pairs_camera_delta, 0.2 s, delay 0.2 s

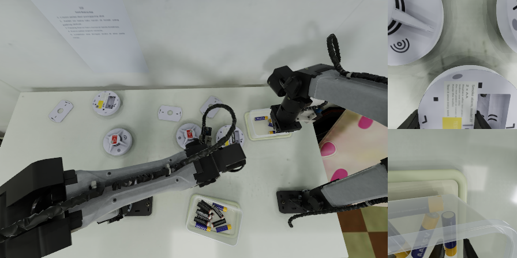R 305 4 624, 11 52 85, 10 84 -53, 20. L 24 117 574, 3 14 99, 99 14 -5, 54. Camera 624, 0 -33 -94

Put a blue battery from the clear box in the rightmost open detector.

R: position x=-2 y=+1 z=+12 rotation rx=+1.1 ry=-0.9 rz=-0.8 grip=+1 | L: position x=+0 y=+0 z=+0 grip=-7
